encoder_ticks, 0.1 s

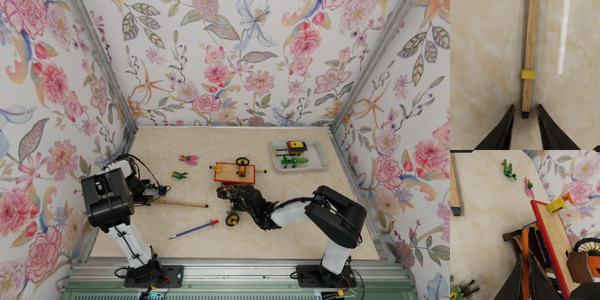R joints 53 105 41 33 18 -39, 314 23 63, 74 47 -48, 66 -36 66, 8. L joints 22 108 66 -54 11 114, 292 387 14, -1 -21 -98, -100 3 0, 35. Camera -137 60 876, 64 -1 -77, 0 -100 1
2650,3237,2513,2429,2248,1599,8,2296,3280,2802,1437,2171,3346,35

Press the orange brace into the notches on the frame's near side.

2643,3245,2521,2427,2243,1596,0,2296,3280,2802,1437,2171,3346,34
